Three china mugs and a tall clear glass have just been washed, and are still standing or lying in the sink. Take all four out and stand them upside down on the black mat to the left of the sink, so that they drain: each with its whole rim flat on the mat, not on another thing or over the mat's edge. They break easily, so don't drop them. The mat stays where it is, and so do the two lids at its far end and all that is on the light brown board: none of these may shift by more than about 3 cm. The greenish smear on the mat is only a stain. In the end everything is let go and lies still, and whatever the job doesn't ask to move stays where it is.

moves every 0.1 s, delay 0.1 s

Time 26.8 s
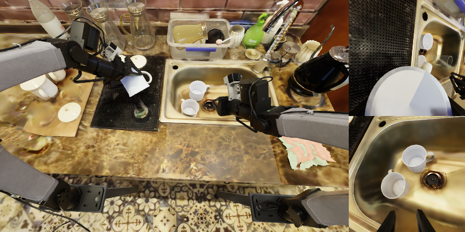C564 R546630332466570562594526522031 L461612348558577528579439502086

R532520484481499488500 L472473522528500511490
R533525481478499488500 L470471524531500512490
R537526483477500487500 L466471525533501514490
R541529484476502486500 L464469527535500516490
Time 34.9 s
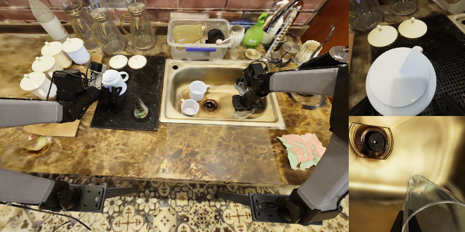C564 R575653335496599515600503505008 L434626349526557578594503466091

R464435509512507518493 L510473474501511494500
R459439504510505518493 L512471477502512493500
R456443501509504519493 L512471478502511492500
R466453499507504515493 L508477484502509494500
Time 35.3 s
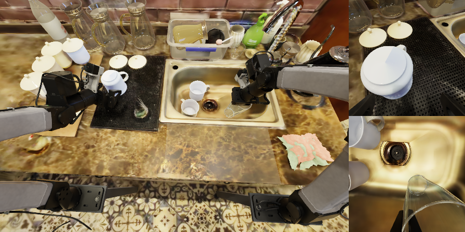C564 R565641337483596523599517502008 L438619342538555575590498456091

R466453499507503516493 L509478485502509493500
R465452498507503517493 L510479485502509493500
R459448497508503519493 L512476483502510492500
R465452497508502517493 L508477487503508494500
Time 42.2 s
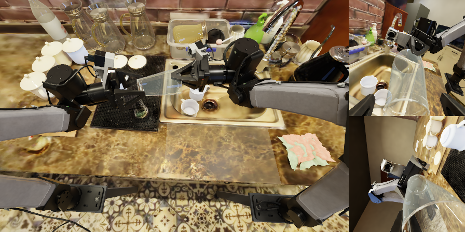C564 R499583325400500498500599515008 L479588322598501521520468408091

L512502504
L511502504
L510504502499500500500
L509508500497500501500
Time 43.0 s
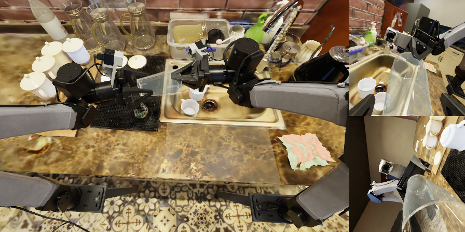C564 R499583325400500498500599515008 L484589323598501521520467408091

L503508499496500501500
L503507499497501501500
L503507499497501501500
L503506499497501501500
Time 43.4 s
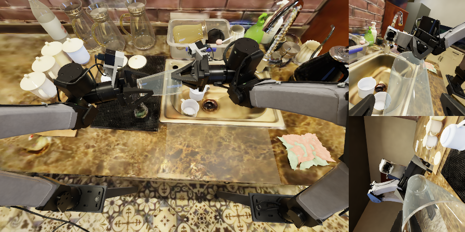C564 R499583325400500498500599515008 L485590324598502521521466408091

L502505499
L501502499
hold
hold
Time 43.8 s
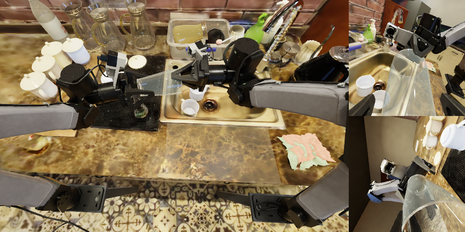C564 R499583325400500498500599515008 L485591323598503520520465409091

hold
hold
hold
L500500500500500500460
L500500500500500500460
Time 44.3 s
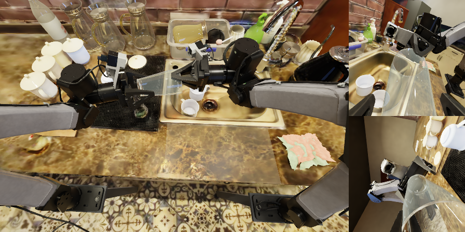C564 R499583325400500498500599515008 L485591323598503520520464409082

L500500500500500500460
L499500500500499500460
L499500500500499500460
L499500500500499500460
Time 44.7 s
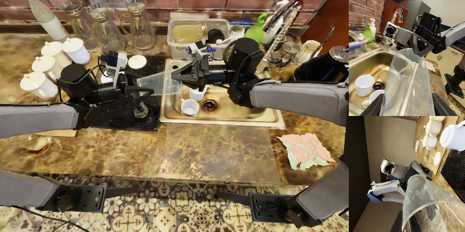C564 R499583326400501498500599515008 L485591323598503520520464409062

R500499500500500500525
R500499500500500500525
R500500500500500500520
R499505501 L500497499
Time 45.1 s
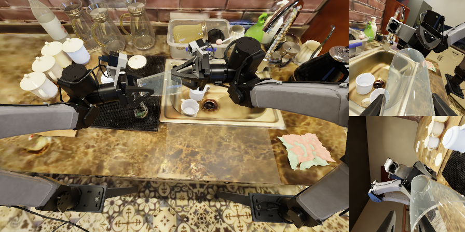C564 R500581325400499499499598518031 L485592323598504521521463410062

R499506501 L500496499
R499506501 L500496499
R505506499498498499500 L500497499
R510506497498497499500 L500497499
R522513499498500496500 L500497499
R533520500497502494500 L500497499
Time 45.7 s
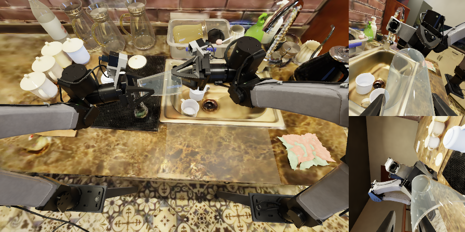C564 R500581325400499498499598518031 L485592323598504521521463410062

R530520500496503494500 L499497499
R528530501495505491500 L498498500502500500490
R526541501494507489500 L497499500502500501490
R530551503493510486500 L495501500501499502490
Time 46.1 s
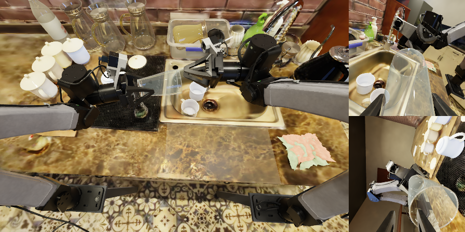C564 R510583327400504504504597522031 L485592323598504522522463410062

R531556507493512484500 L491506502500495505490
R529559508493512482500 L487511504500491509490
R525560506493511482500 L485512506499489510490
R523563505492511479500 L483514504500488514490
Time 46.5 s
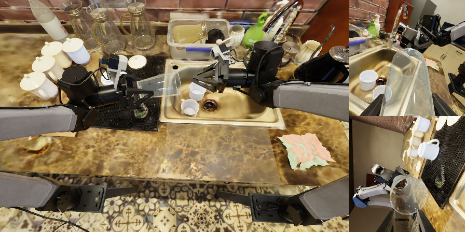C564 R518594331403516516519596521031 L484594323596509527528464411062

R523565504492510478500 L480518503499487516490
R520560502491509479500 L480519501498488516490
R520562503491507477500 L477520498498489519490
R520565505491507475500 L474522497497489522490
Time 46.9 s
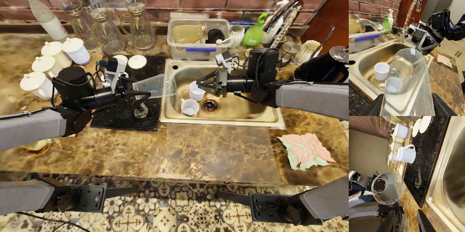C564 R522604334408531523535592519031 L480597324591520537542468415062

R516555504491505479500 L478518496497492518490
R516558505490504477500 L476518495497493520490
R516562503489503475500 L473519495496493522490
R516565503489502471500 L469516494496494525490
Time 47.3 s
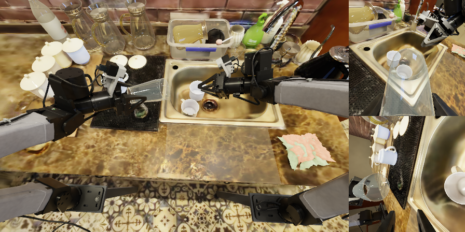C564 R526615338418549529555582516031 L473604322580540544556475421062

R516566499488500469500 L467509496497495526490
R515563496487498468500 L467503498498498527490
R513561492486496468500 L467502497496500527490
R514559489485495468500 L466503495494502528490
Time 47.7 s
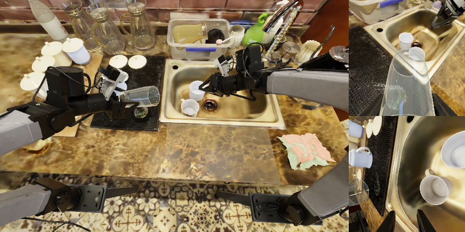C564 R529623343431566530572568515031 L465608322567558547564487424062

R515558487484494467500 L465504493492503528490
R515553486484494468500 L465501492490505527490
R515548486484493468500 L465501492488506527490
R513540489486492469500 L465497492486507526490
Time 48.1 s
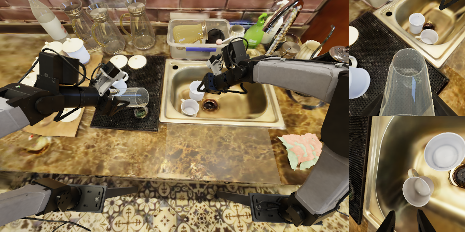C564 R530631346449582525586548517031 L457607323550574544565501424062

R511535492487491470500 L464494490484508526490
R509530493488491473500 L464487488483509524490
R508527493488492475500 L464484487482509523490
R509527491488493476500 L466484484481509521490
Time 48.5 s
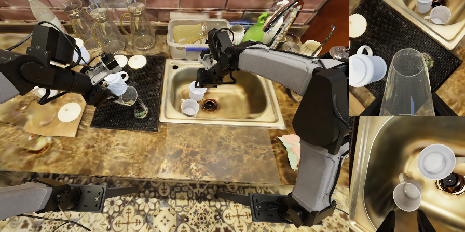C564 R527631354467591523593527526031 L447601327531589535559511420062

R509527489488493477500 L468486481480508520490
R511531484486494478500 L470492478479508519490
R512534480485494478500 L470496476478508518490
R515550471481495479500 L471508476477508517490
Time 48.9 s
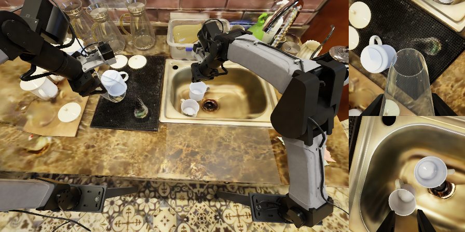C564 R525628358476594524594516531031 L441596328518595526552513416062

R518562465479495479500 L473517477476507516490
R519561464479497482500 L478518477479506512490
R519555465481498485500 L484519480482504509490
R517544469484499488500 L488518481486503506490
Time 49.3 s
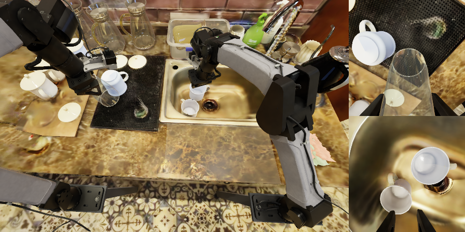C564 R526637355486598516594508534031 L435600328506599513546509412062

R516539471485499490500 L491518483488502504490
R516541470485499490500 L492520483488502503490
R516543468484499489500 L493521483487502503490
R516544468484499489500 L493519485488502503490
